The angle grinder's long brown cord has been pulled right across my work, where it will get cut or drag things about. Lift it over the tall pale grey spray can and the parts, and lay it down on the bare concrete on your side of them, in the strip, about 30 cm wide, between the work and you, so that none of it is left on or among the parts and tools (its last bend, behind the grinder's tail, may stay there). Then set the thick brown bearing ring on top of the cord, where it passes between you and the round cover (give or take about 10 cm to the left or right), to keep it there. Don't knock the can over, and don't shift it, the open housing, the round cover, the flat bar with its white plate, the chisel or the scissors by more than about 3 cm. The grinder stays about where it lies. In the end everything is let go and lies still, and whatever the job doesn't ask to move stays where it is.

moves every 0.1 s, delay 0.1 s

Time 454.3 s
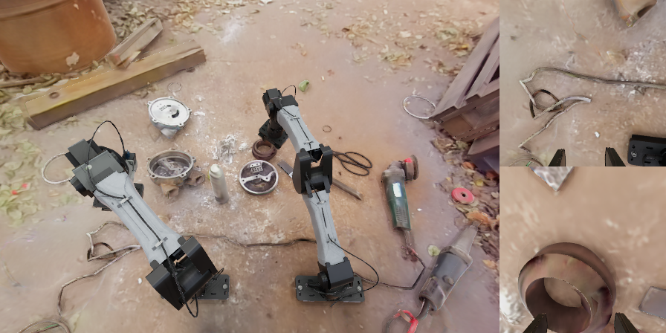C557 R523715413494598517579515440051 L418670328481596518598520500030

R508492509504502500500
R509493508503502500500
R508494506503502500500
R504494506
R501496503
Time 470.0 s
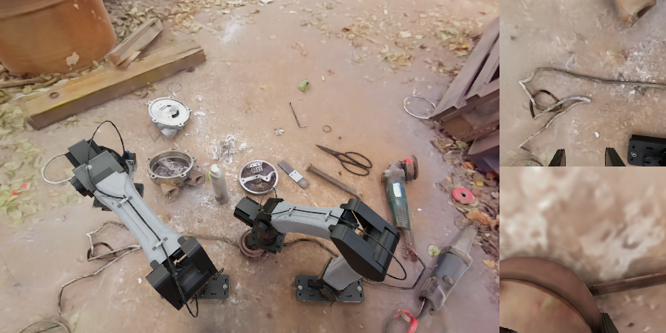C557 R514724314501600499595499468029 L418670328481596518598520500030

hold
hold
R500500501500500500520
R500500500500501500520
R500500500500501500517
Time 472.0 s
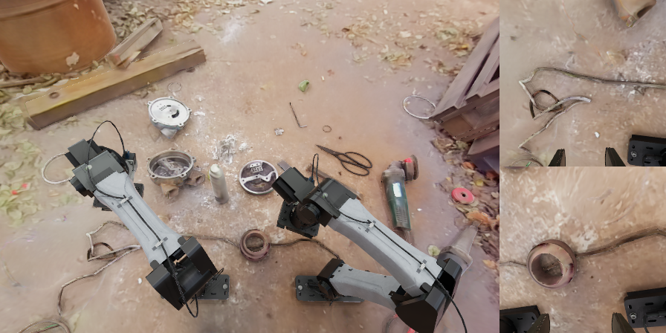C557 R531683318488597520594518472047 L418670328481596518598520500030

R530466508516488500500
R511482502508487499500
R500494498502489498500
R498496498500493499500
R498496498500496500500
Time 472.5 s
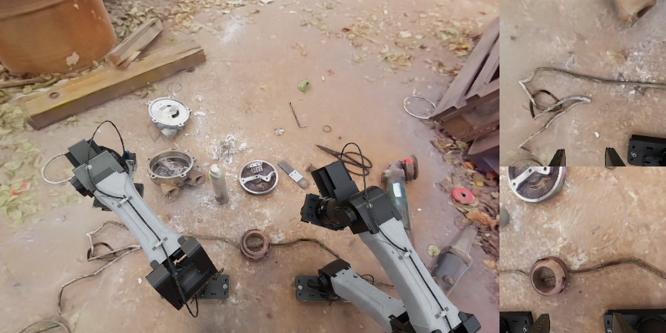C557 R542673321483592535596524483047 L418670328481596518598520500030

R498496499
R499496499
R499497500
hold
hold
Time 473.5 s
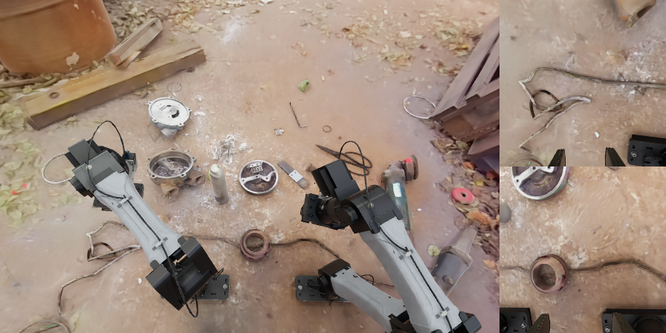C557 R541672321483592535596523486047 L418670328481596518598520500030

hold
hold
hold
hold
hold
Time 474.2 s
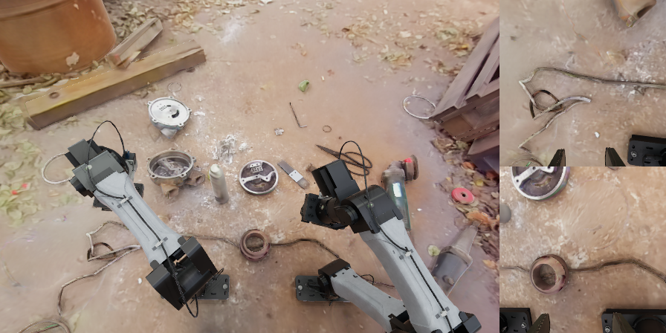C557 R541672321483592535596523486047 L418670328481596518598520500030

done
